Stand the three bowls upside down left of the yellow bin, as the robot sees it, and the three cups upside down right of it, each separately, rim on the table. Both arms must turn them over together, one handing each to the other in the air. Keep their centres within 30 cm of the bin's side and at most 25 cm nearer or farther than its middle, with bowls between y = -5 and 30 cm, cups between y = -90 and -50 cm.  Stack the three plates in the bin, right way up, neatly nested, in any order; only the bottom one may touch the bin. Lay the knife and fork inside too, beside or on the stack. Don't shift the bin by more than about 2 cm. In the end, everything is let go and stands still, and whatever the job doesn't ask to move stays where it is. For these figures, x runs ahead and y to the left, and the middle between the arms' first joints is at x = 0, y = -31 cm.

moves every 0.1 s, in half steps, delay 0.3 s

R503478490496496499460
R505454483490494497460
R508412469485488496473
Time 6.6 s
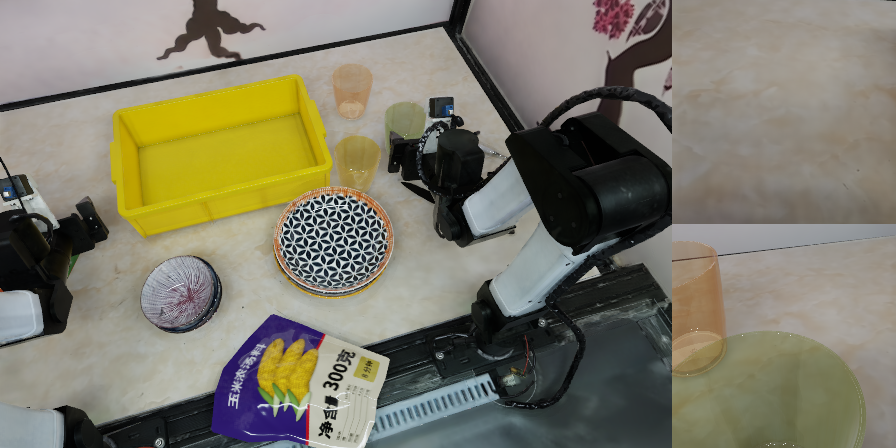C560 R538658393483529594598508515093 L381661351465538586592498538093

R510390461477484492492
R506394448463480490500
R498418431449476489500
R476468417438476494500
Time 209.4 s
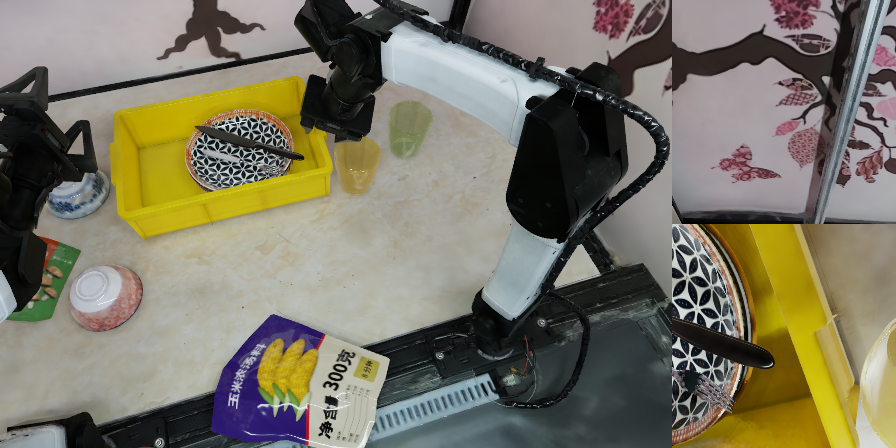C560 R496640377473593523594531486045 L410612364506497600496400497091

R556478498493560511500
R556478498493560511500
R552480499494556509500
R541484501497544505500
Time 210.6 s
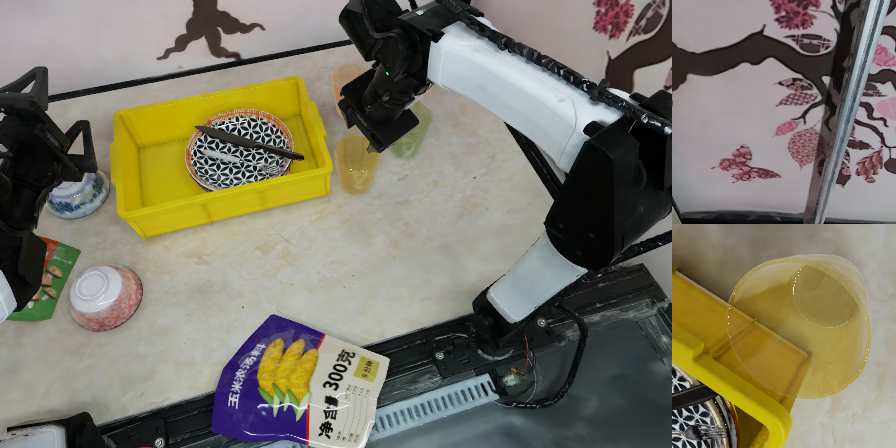C560 R512637372478595523562532428045 L410612364506497600496400497091

R519488507506512500500
R516490510507510498500
R515490512509508498500
R515488512509506498500
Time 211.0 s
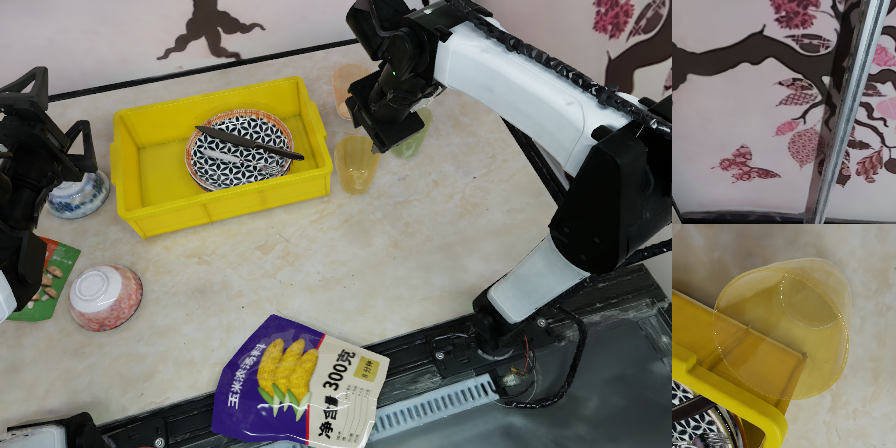C560 R514637371478595523555531422045 L410612364506497600496400497091

R515490512509506498500
R515488512509504498500
R513488512509504496500
R513488512509504498500
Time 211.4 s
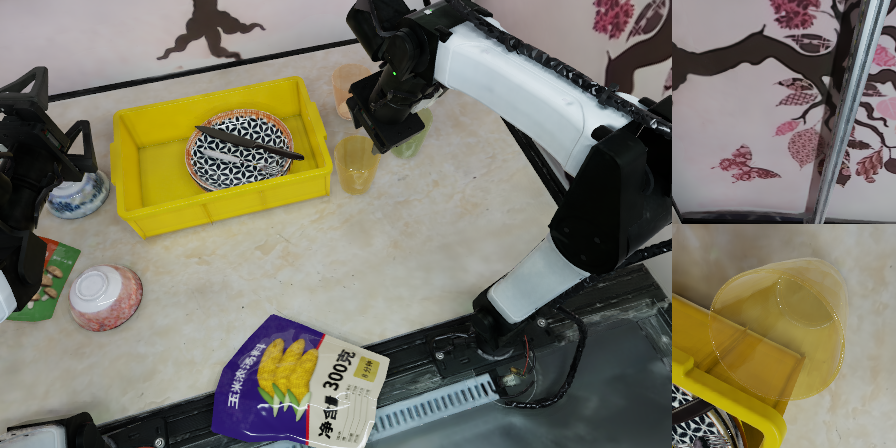C560 R515637371479595522553531421045 L410612364506497600496400497091

R511488511509504498500
R511488511509504498500
R511488511509504498500
R511488511509504498500
R513488512509504498500
R511488511509504498500
R508490508507504498500
R504494507507502498500
R504496507
R504496507
R502496507
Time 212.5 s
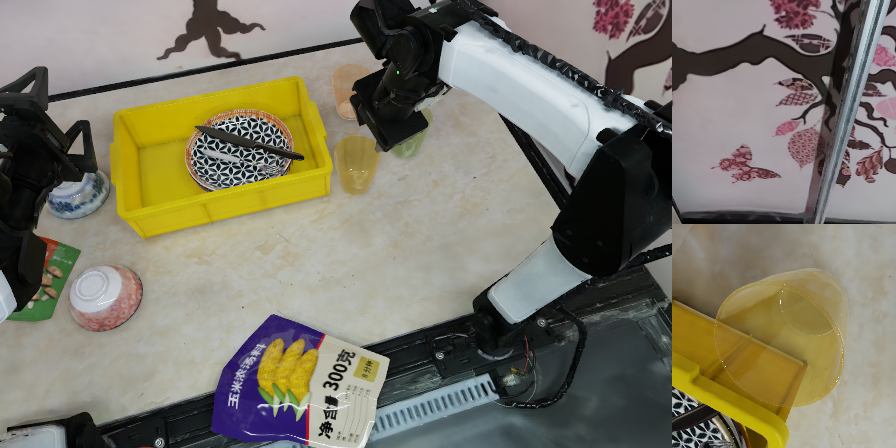C560 R516636372480595525552532421045 L410612364506497600496400497091

R502494507
R502494507
R502494507
R502494507
R502494507
R500496506
R500498506
R499500504
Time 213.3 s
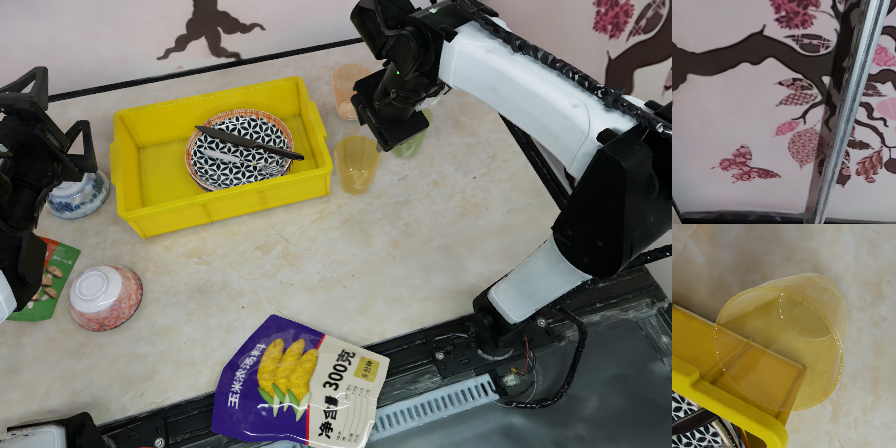C560 R516636372481595525552532421045 L410612364506497600496400497091

hold
hold
R499522502493500496500
R499546502486500492500
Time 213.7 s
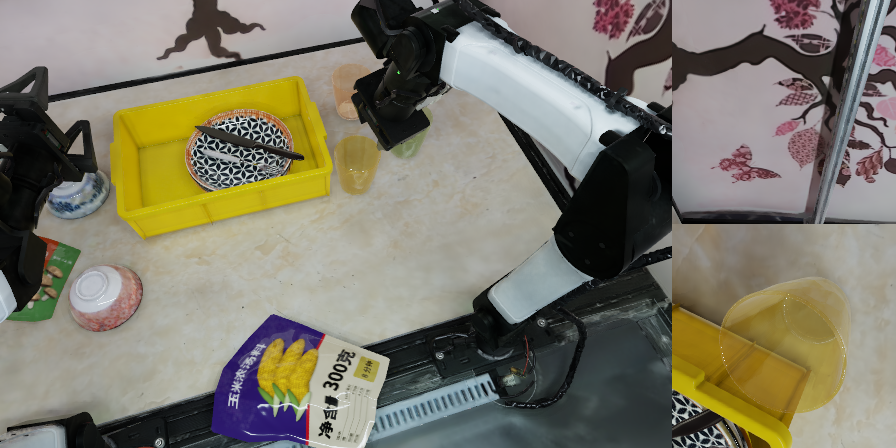C560 R517636372481594527552533421045 L410612364506497600496400497091

R500576500479500486500
R501598498472500482500
R501590498474500483500
R500574500477500486500
R498560499482500489500
R501556498482500489500
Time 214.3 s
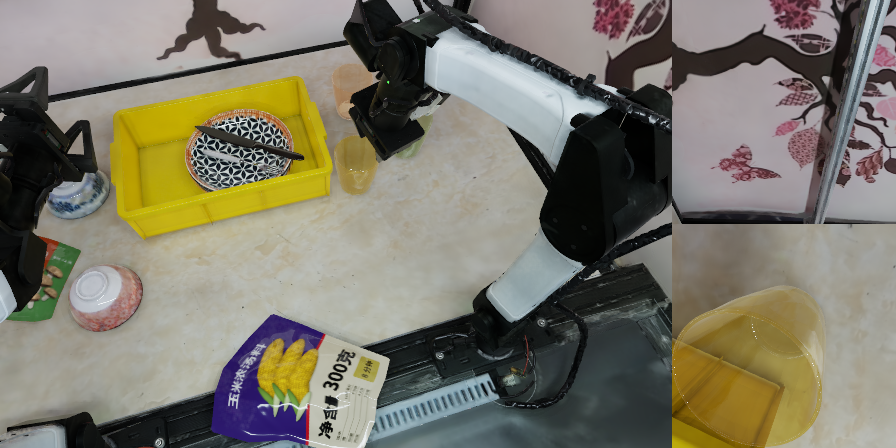C560 R517645372487598518554522419045 L410612364506497600496400497091

R501548496484500492500
R502544494486500492500
R502540492486500492500
R504538493486500492500
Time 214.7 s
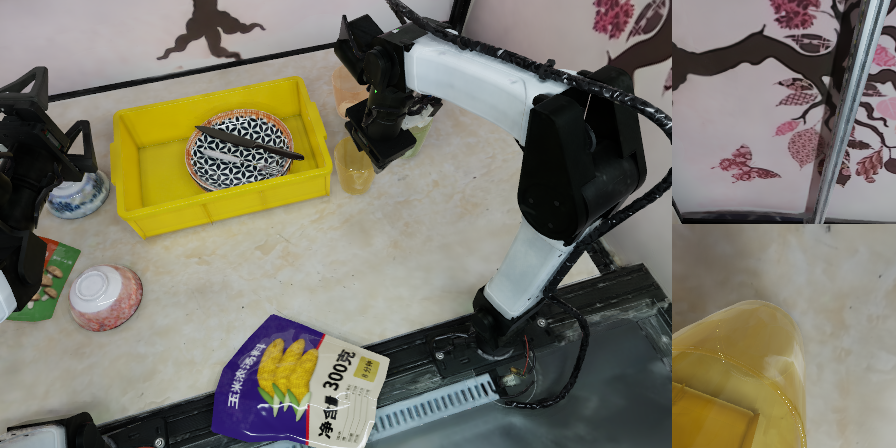C560 R517653373492599510554513417045 L410612364506497600496400497091

R504540493486500492500
R504538493486500492500
R504536493486500492500
R504534491487500493500
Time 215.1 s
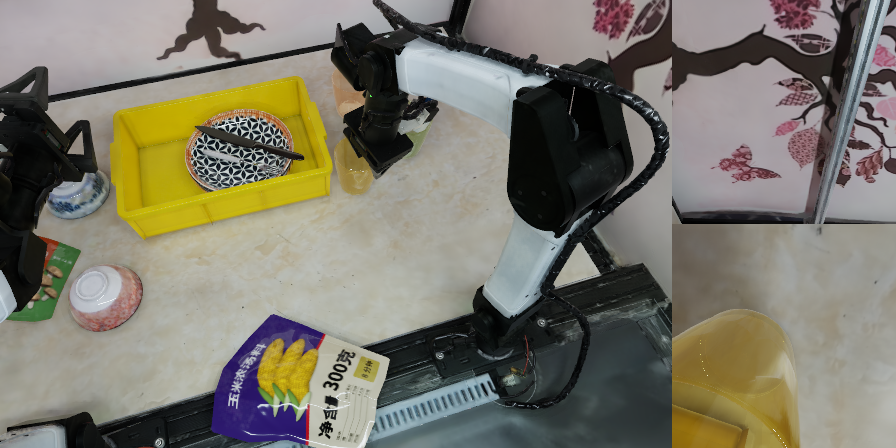C560 R517657373494600507555509417045 L410612364506497600496400497091

R504526491489500493500
R502520492491500496500
R504520491491500496500
R504520491491500496500
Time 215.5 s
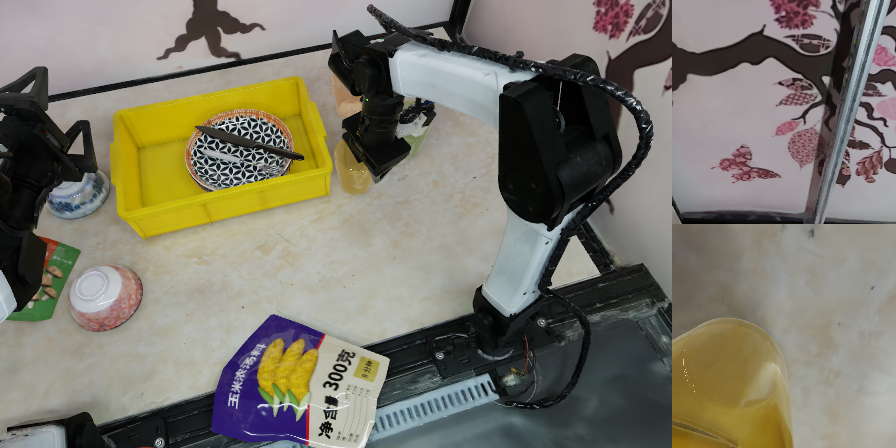C560 R517660373496600504555506417045 L410612364506497600496400497091

R504520491491500496500
R504520491491500496500
R505520489489500495500
R505516489491500496500
R504512491493500496500
R504512491493500496500
R504512491493500496500
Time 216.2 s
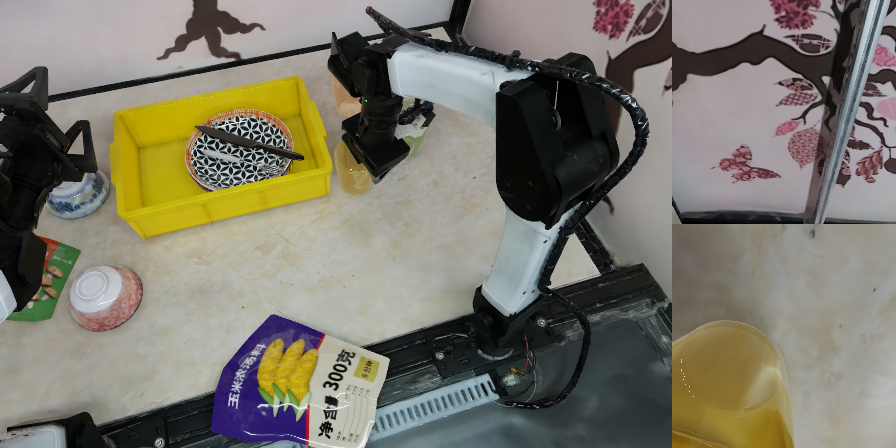C560 R517661373496600504555505417045 L410612364506497600496400497091

R504512491493500496500
R504512491493500496500
R504512491493500496500
R504510491493500496500
R504506493
R501500496
R501498496
hold
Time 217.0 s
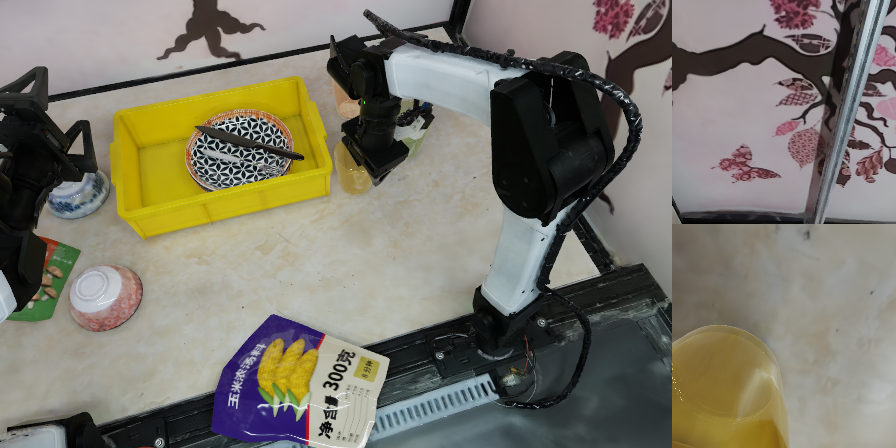C560 R517662372498600502555503416045 L410612364506497600496400497091

hold
hold
R499498498500500500460
R498498499500500500460
R500498500499500502475
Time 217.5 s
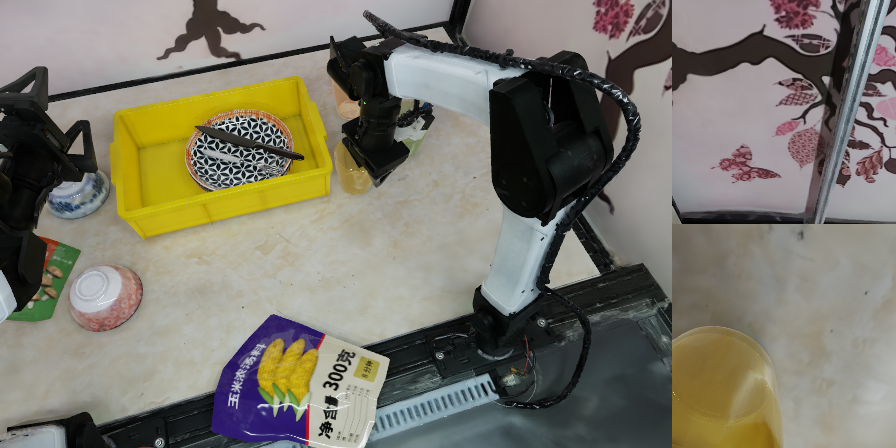C560 R517662372498600501555502416045 L410612364506497600496400497091

hold
hold
hold
hold
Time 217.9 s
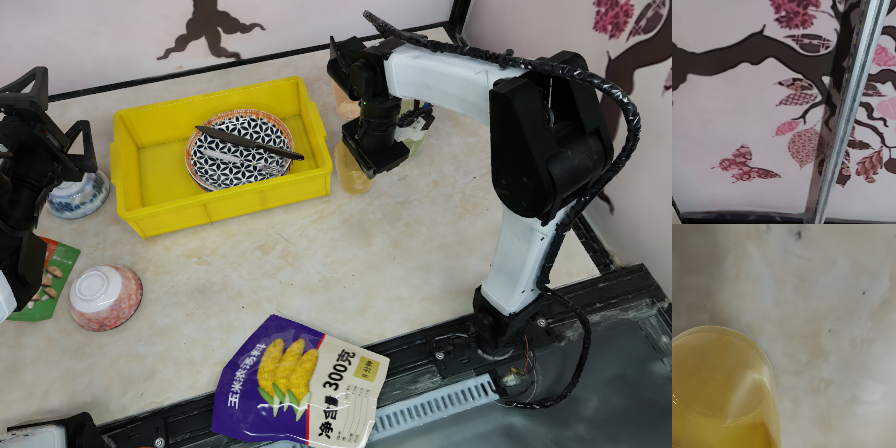C560 R517662372498600501555502416004 L410612364506497600496400497091

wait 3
R501474498505500505496 L522500495500506500500
R503450495512500509496 L545500493500512500500
R508422492519500513496 L569502489500520500500
R508398492526498517496 L580502486500522500500
R510394492526498517496 L579502482500522500500
R510400492527498515496 L580506480500522500500
R508402494525498515496 L580510480498522501500
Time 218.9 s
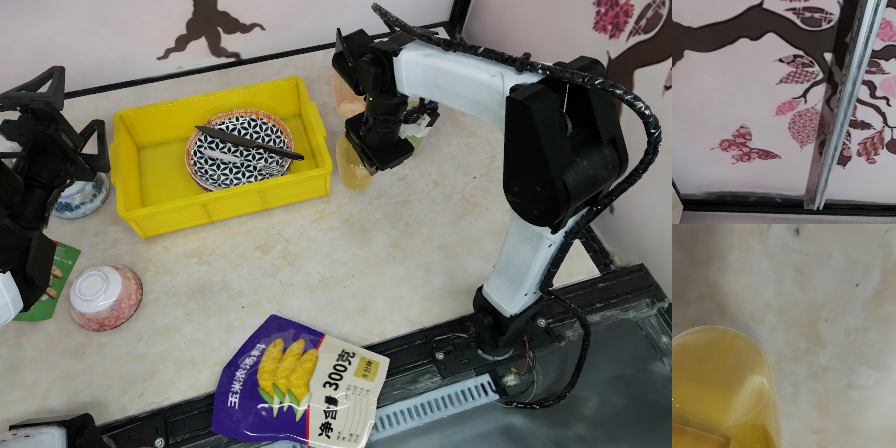C560 R518656371494600505554507416004 L417612364513496599495400497091

R507396498528498518496 L582510480498522501500
R503414503525498515496 L560508483498516501500
R496416501528494520497 L560508483498518501500
R488418499529492524497 L567508482498520501500
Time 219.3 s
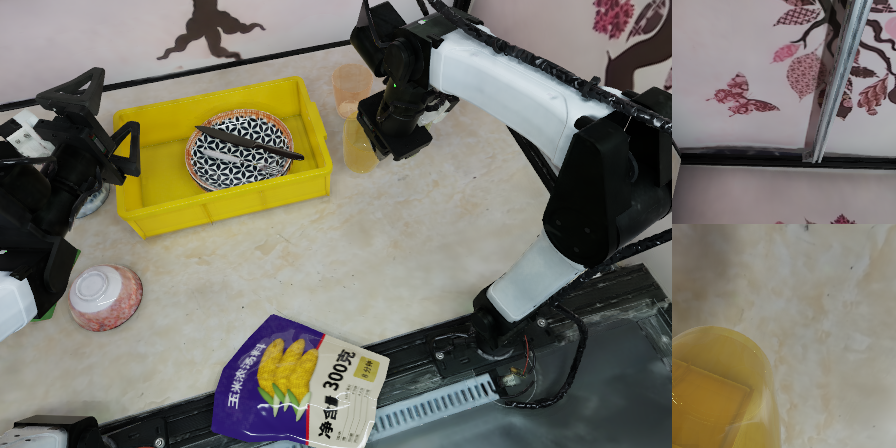C560 R521643369487598515553520417004 L430611362525496597495400497091

R484420498528490526497 L573508482498520501500
R472430495532488535497 L572508484498520501500
R460444494532484542496 L566508486498518501500
R451458491533480548497 L543508493498512501500
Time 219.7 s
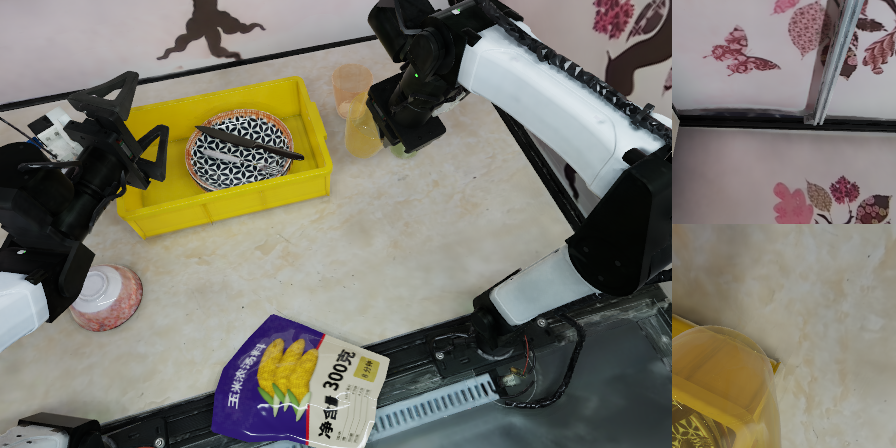C560 R521633367480595524551531420004 L441611360535496594495400497091

R441460495534476550497 L523506500498506501500
R434458499538474553497 L505504503
R429452502540472554497 L503500503
R427446501541470556497
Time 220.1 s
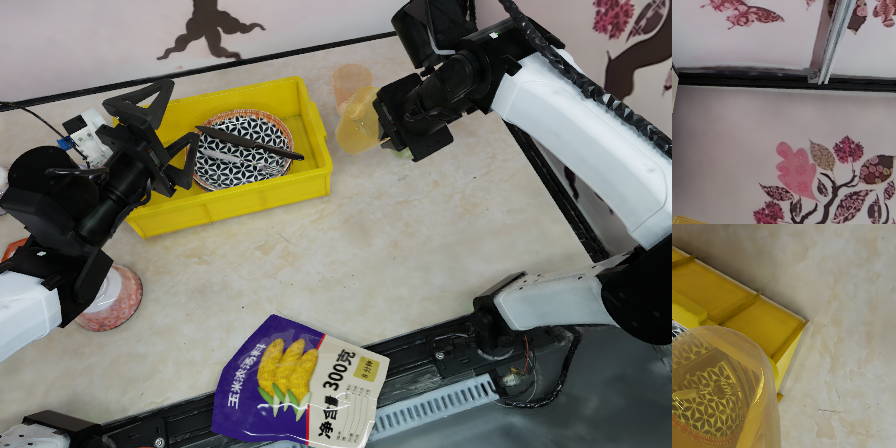C560 R519629362463588530549546426004 L451612358544496590495400499091

R427440501543468557497
R428436498545468557497
R427432495547466556497
R429428494549464556497
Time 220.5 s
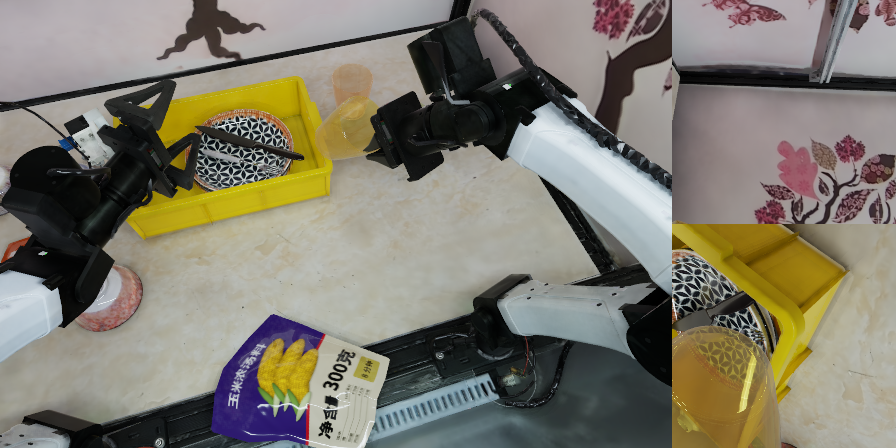C560 R513630358443576533544561435004 L451612358544497590495400499091

R429424494549464556497
R429420487552462555497
R430416484554460556497
R431412480556460556497
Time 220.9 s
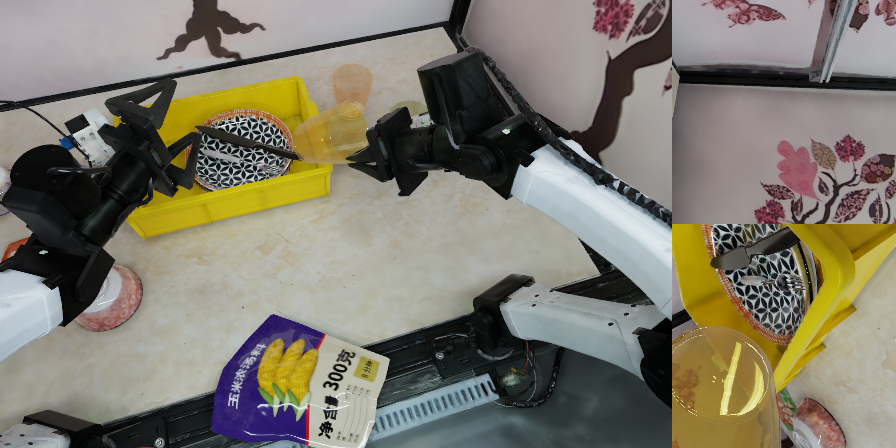C560 R506631356425559531537576446004 L451612358544497590495400499091

R434412476556458554497
R436410475556458554497
R443414474553460549497
R454418478546468543497
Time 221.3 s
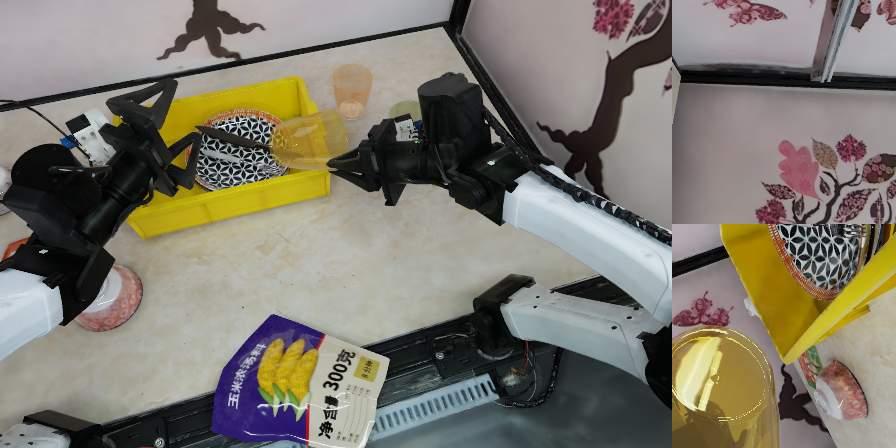C560 R498630353412540525529588462004 L452612358544497590495400499091

R463418476545472541497
R467422477542476536497
R471432476541478534497
R473438476537478531497
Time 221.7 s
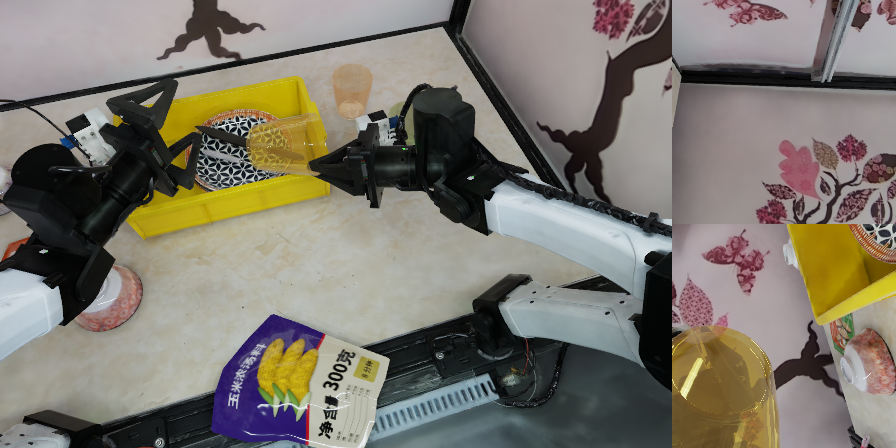C560 R491628351404523515519595477004 L452612358544497590495400499091

R480442480532484527497
R482442481530484527497
R481444478532484527497
R480448480531484525497
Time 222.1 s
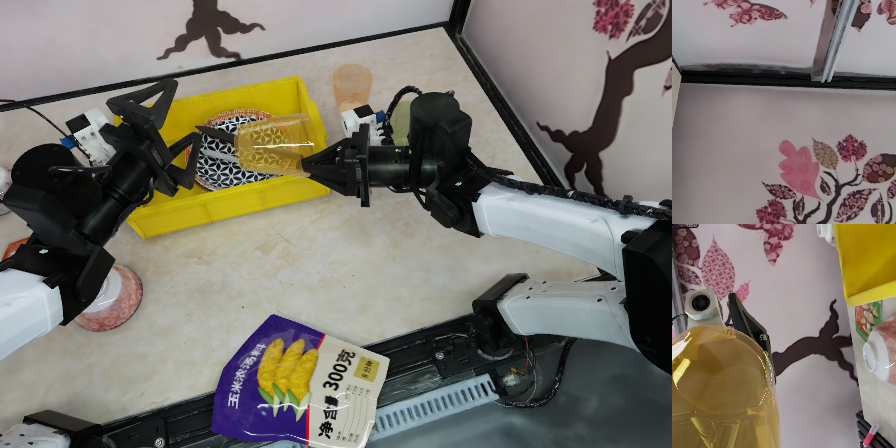C560 R488625349401514508512598486004 L452612358544497590495400499091

R486452482527486522497
R492450483523490521497
R495450486522494518497
R495456486519496515497
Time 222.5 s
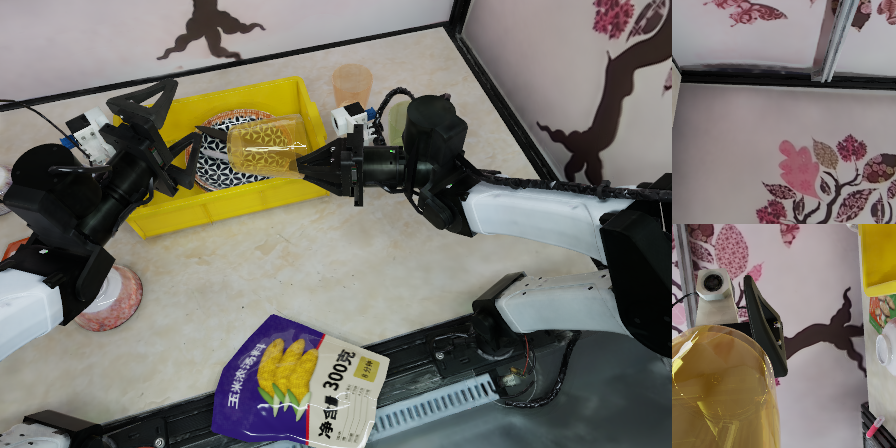C560 R485624348400508503508599492004 L452612358544497590495400499091

R497462489517496513497
R497462489517496513497
R497462489517496513497
R497462489517496513497
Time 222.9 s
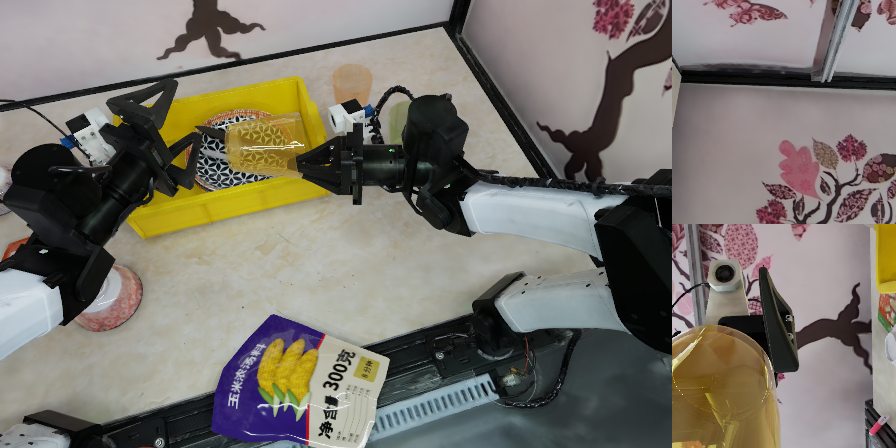C560 R485623347400506502506600494004 L452612358544497590495400499091

R497462489517496513497
R497462489517496513497
R496464491517496513497
R498468493515498512497
R499474498512500509497
R501482498509500506497
R500486500505500503497
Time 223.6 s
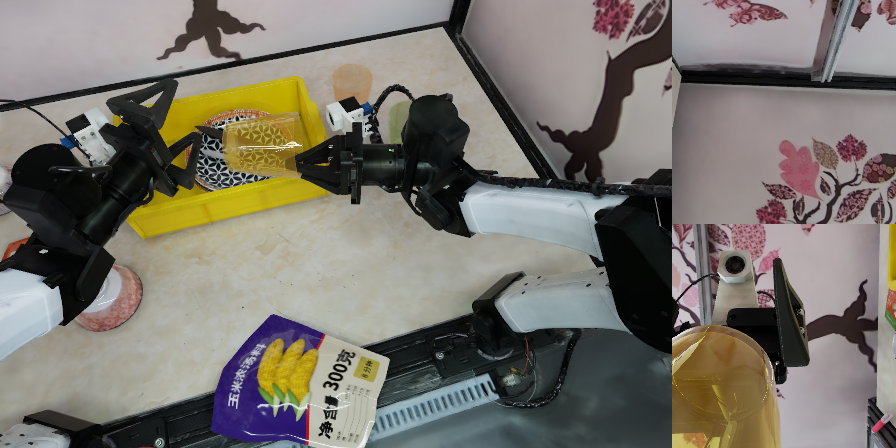C560 R484621346400503500503600498004 L452612358544497590495400499091

R501486498505500503497
R500486500505500503497
R500486500505500503497
R500486500505500503497
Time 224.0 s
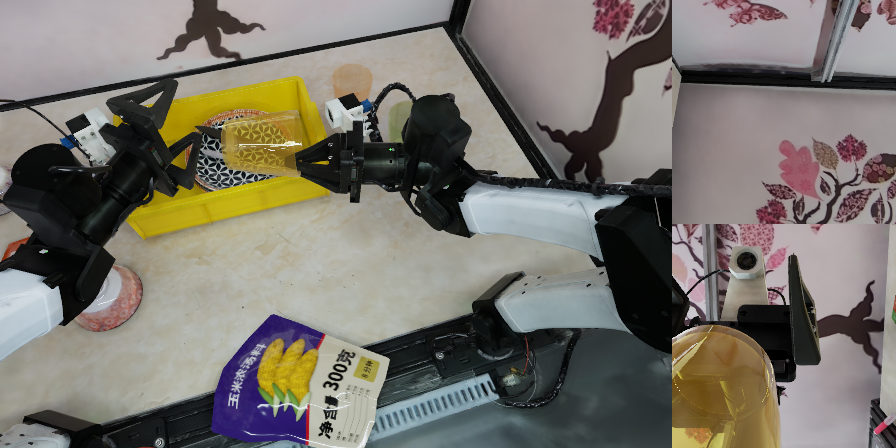C560 R484620346400501500501600500004 L452612358544497590495400499091

R500486500505502503497
R500486500505502503497
R500488500505502503497
R500488500505500503497
R499490502
R499490502
R501498504500502500497 L519500492500506500500
R500506506497504497497 L537500485500510500500
R500506506497504497497 L560500475502518501500
R500506506 L568500470500520500500
R501504504 L550500476500514500500
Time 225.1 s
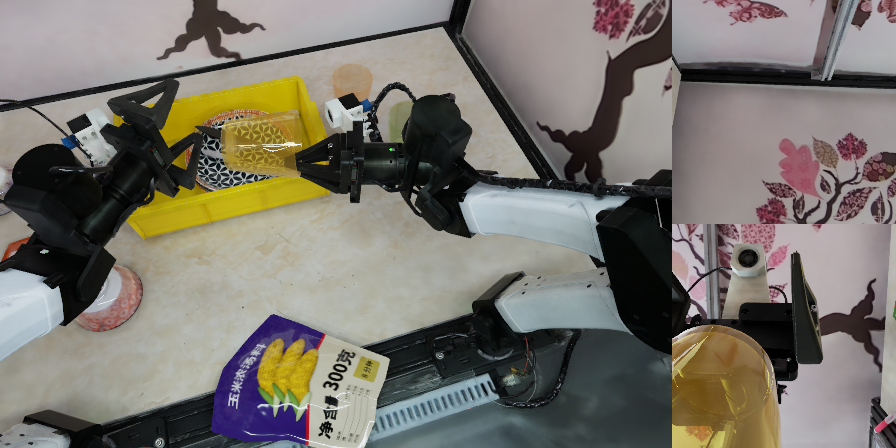C560 R484619346400501499501600500004 L453612358546497589495400499091

R501502504 L543500478501512498500
R501502504 L536500481501512498500
R500502506 L537500479501512498500
R500502506 L532500482501510498500
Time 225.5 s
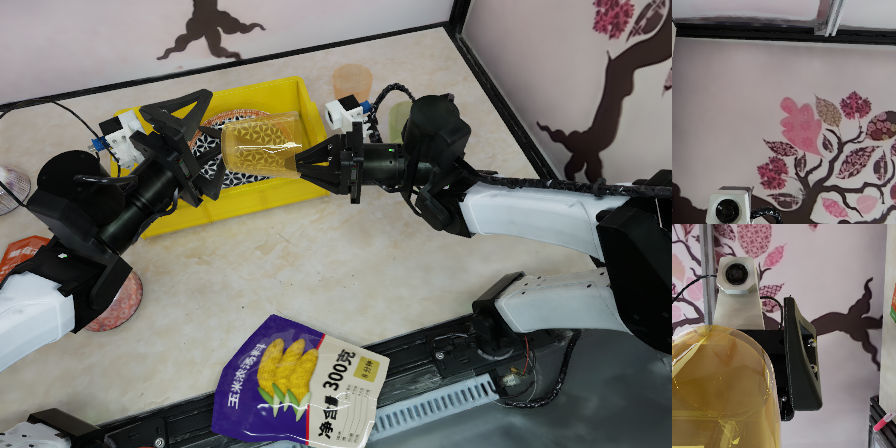C560 R484620346400502499502600499004 L464612353555497584495400500091

R500500506 L520500487501506498500
R501500504 L515500490501506498500
R500500506 L513500491
R500500506 L515500490501506498500
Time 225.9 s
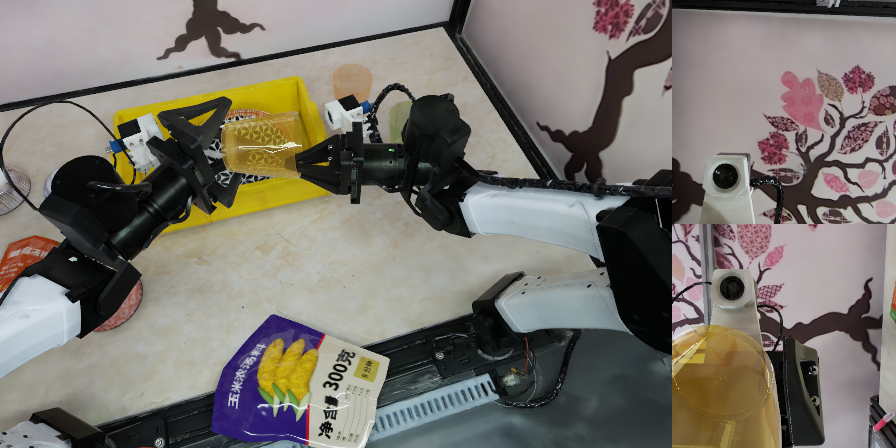C560 R484620346400502499502600499004 L470612350560497580495400500091

R501500504 L516500488
R501500504 L515500490501504498500
R500500506 L515500490501504498500
R501500504 L508500492
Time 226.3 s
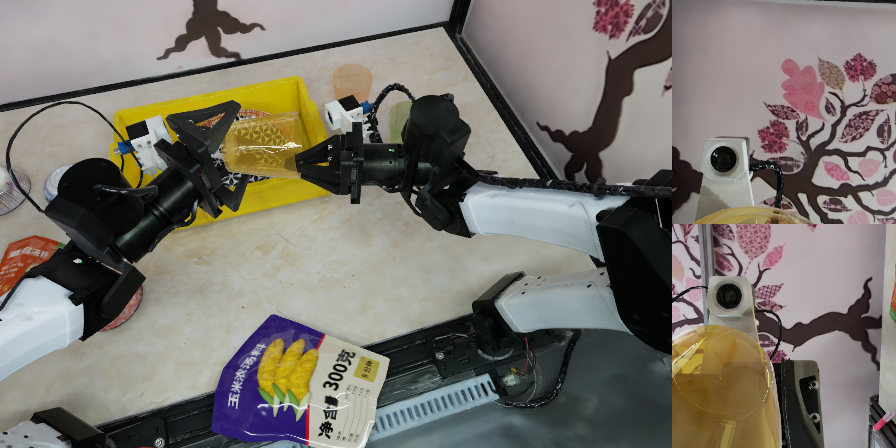C560 R484620346400502499502600499004 L472612349562497578495400500091

R501500504 L503500497
R501500504
R500500506
R500500506
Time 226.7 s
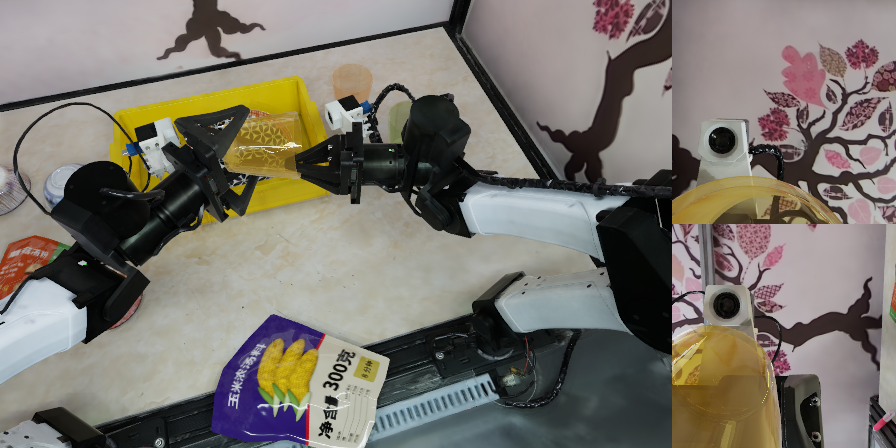C560 R484620346400502499502600499004 L475612347564497576495400500091

R501500504
R501500504
R501500504
R501500504
R501500504
R501500504
R499500504
R499502504
R499502504
R499502504
R499502504
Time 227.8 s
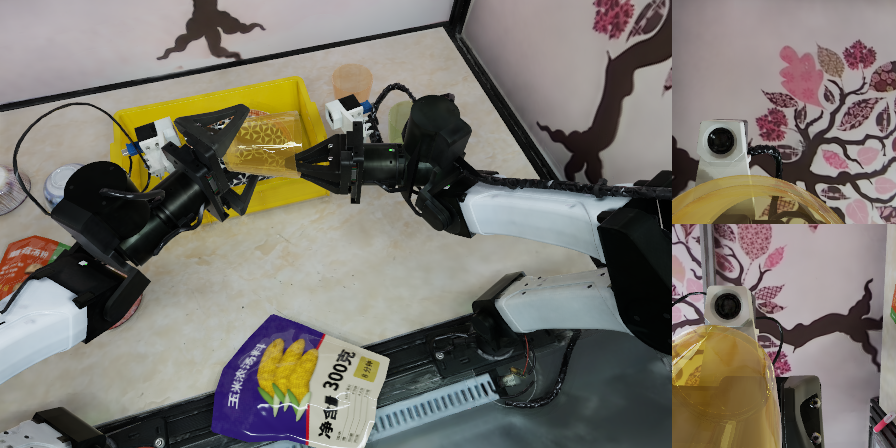C560 R484620346400502500502600499004 L475612347564497576495400500091

R499502504
R499502504
hold
hold
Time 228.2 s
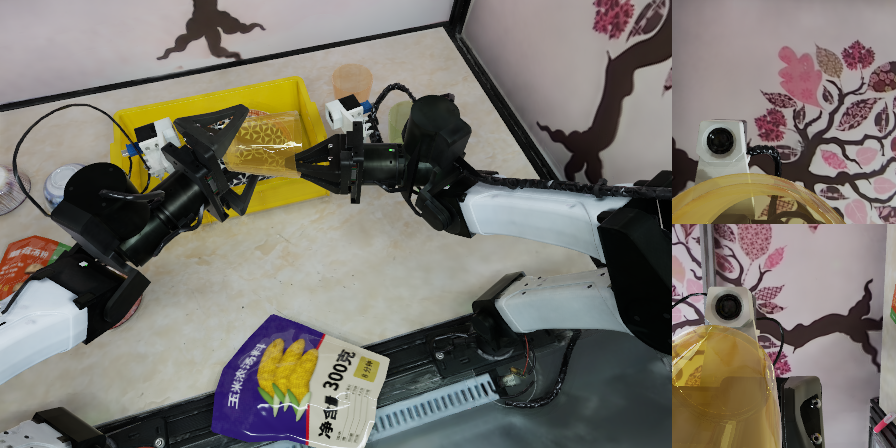C560 R484620346400502500502600499004 L475612347564496577494400500091

hold
hold
L500502500499502502460
L500502500499502502460
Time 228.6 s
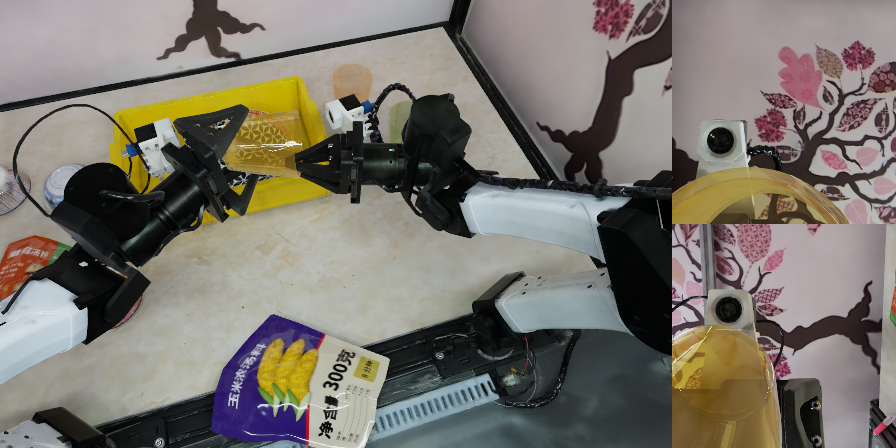C560 R484620346400502501502600499004 L475612347564496577494400500091

R501504502 L500490500504502499460
R501504502 L500488500504500499460
R499504502 L500488500504500499460
R501504502 L500488500504500499460
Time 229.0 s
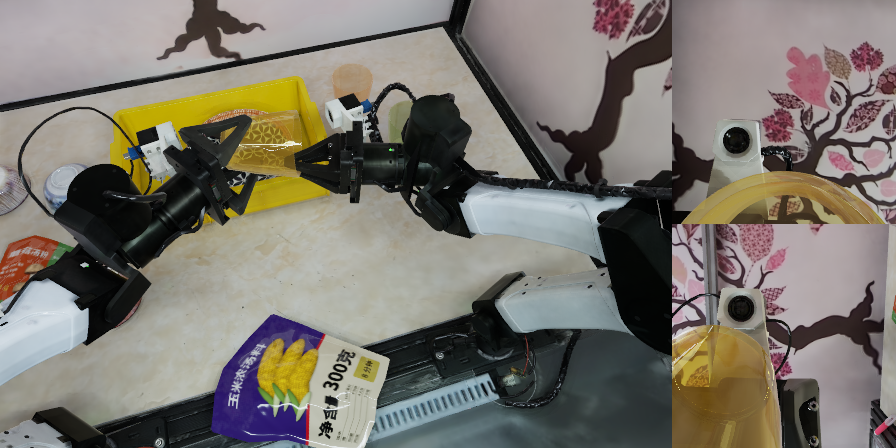C560 R484619346400502500502600500004 L475614347564498577495400502072

R501504502 L500488500
R501504502 L500488500
R501504502 L500488500
R501504502 L500488500
R499504502 L500488500
R499504502 L500488500
R499504502 L500488500
R499504502 L500488500
R499504502 L500488500
R501504502 L500488500
R501504502 L500488500
R499504502 L500488500
R499504502 L500488500
R499504502 L500488500
R499504502 L500490500
R499504502 L500490500
R499504502 L500490500
R499504502 L500490500
R501504502 L500490500
R501504502 L500490500
R499504502 L500490500
R499504502 L500490500
R499504502 L500490500
R499504502 L500492500
R499506502 L500492500
R501506502496500499525 L500492500
R501506502496500499525 L500492500
R502504501496500499518 L500494500
L500510500
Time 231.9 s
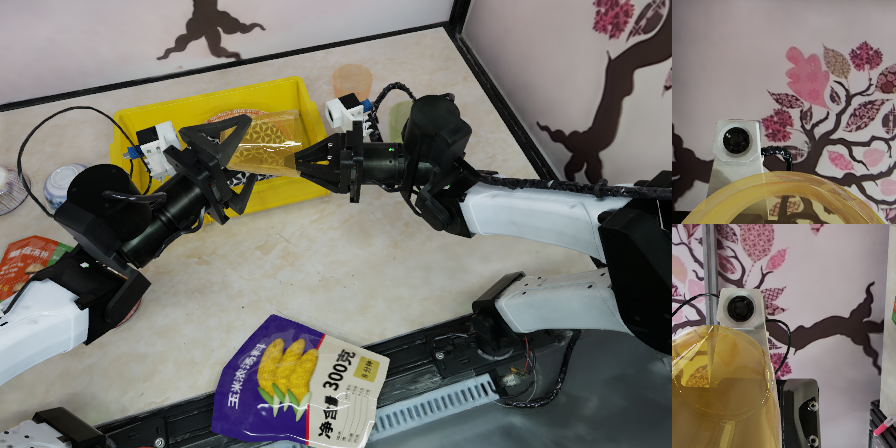C560 R484619346400502500502600500007 L475614347564498577495400501072

R525502498 L500510500
R550502497 L500510500
R573508507492506492518 L500510500
R579516513486510484518 L498514499492500500490
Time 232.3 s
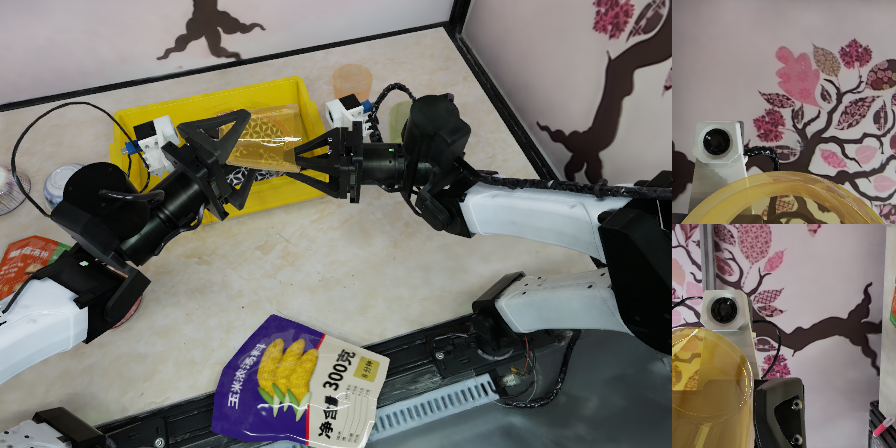C560 R484620346400502501502600499027 L475611347564495576495400498072

R565524521478514475509 L498522499491500502490
R551530528473516470500 L500526500489500501490
R538526535471520468500 L501526498489502501490
R539524539471524468500 L501526498489500501490
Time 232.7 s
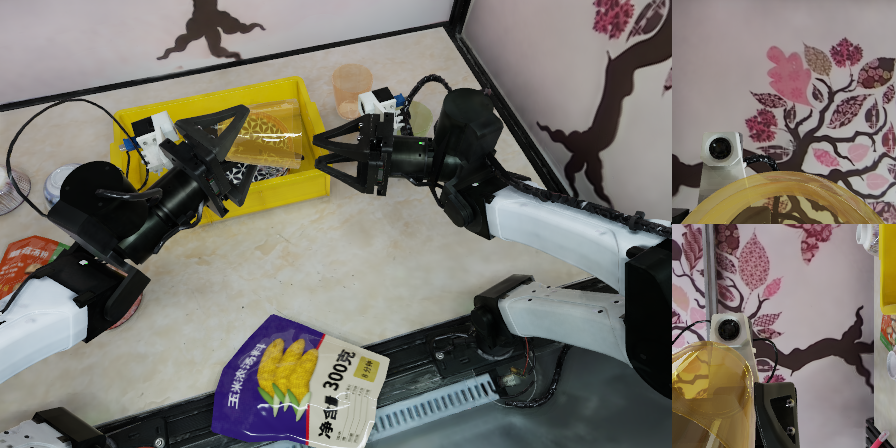C560 R496619351401506511505600497045 L475609347564493576494400495072

R543524542471528468500 L512530501494504509490
R545526543471530468500 L524532502496506515490
R544526545471530468500 L544538507503510528490
R544528547469532467500 L561548510504516538490
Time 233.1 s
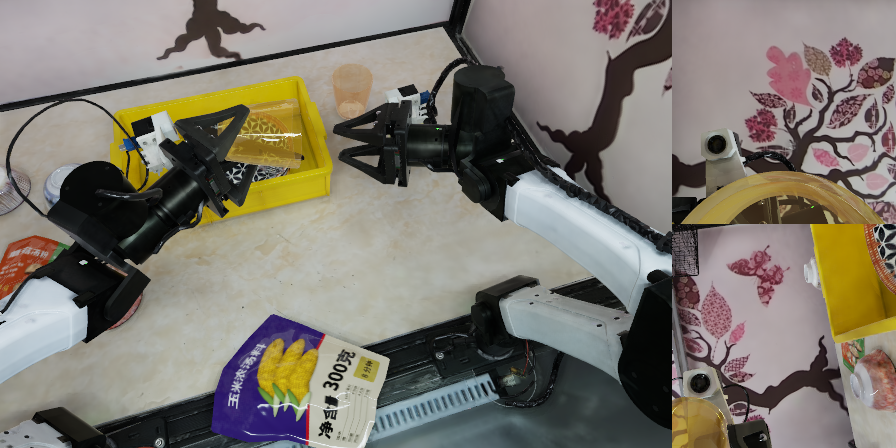C560 R503622358405523522519596482045 L475609347564493576494400495072

R545528549469532467500 L574564511506518547490
R547524550471534468500 L576574512507518553490
R549522550473534468500 L578580510506520555490
R549520550473534468500 L578584508507520558490
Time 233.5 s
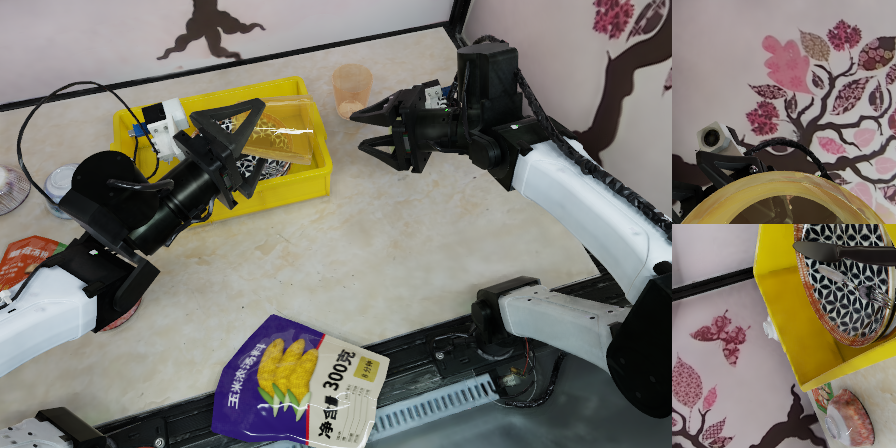C560 R510625366415542533530588464045 L480607349568492573502401487072

R549520550473534468500 L577588508507520560490
R549520550473536468500 L577590508506518562490
R549520550473536468500 L577590508506518562490
R551518551471538470500 L575594507506518562490
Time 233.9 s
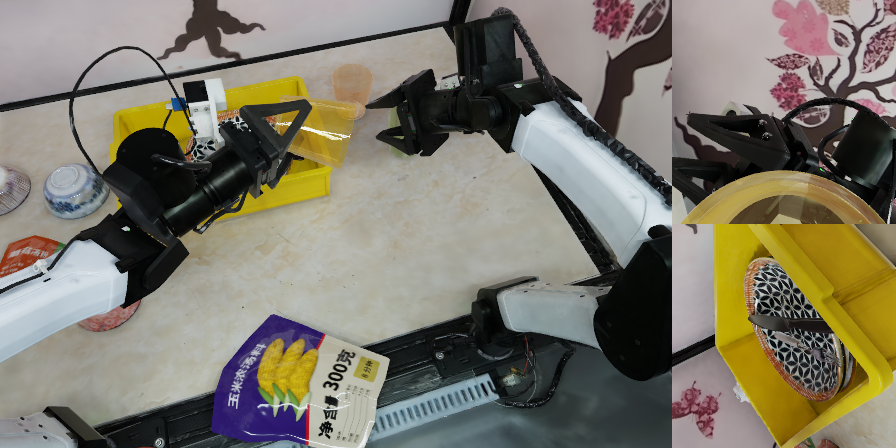C560 R517628374431560539537577447045 L492609351574498567521406475072

R551518551471540470500 L571598506506518564490
R553518549470540471500 L569600506506518564490
R552520547470540471500 L569602504505518566490
R554520545471542470500 L567602503505518566490
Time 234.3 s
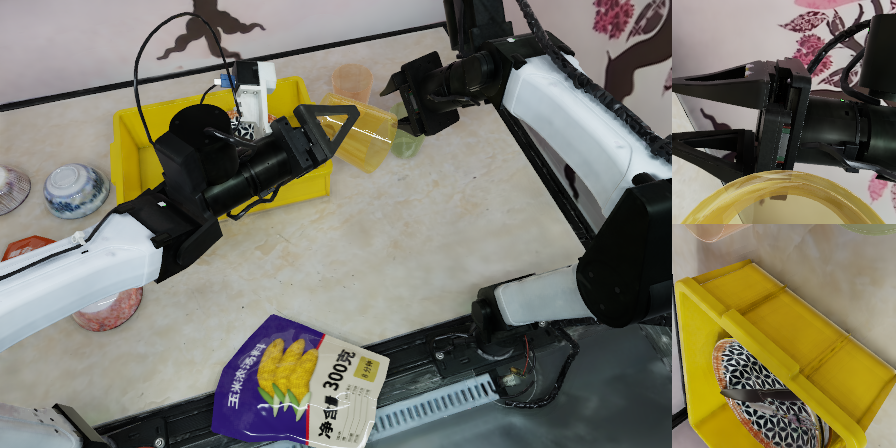C560 R524631382450576541539562433045 L504610353579507561538416461072

R553520543473542470500 L565604503505516566490
R552520539472540472500 L561608504505516567490
R546518531476536475500 L559610505505514567490
R541516525478532480500 L556610507505514567490
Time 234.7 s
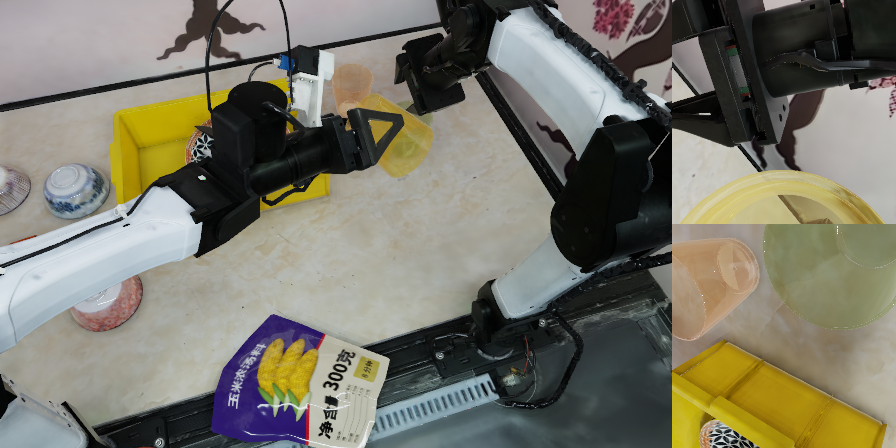C560 R531633391470588537535547419045 L517612355582518554551432447072

R530514510485524486500 L555612504504514569490
R520510501489518493500 L553614504506514570490
R514508495492512498500 L551620501506514570490
R506504500496508501500 L548628500506514572490
